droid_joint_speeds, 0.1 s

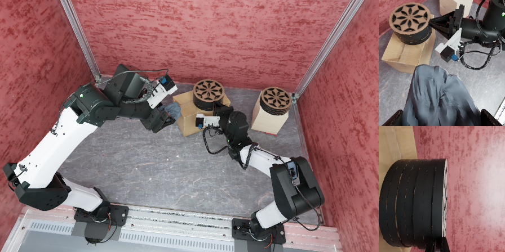R joints 26 89 44 40 2 -90, 426 -101 225, 91 40 -9, 8 4 100, 7. L joints -40 79 107 -71 8 6, 244 70 371, 46 -55 -69, -76 -65 1, 74. Camera -159 -31 904, 56 3 -83, 10 -99 3

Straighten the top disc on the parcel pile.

[0.02, -0.06, -0.09, 0.03, 0.02, 0.00, 0.94, 0.00, 0.00, 0.00, 0.00, 0.00, 0.00, 0.66]
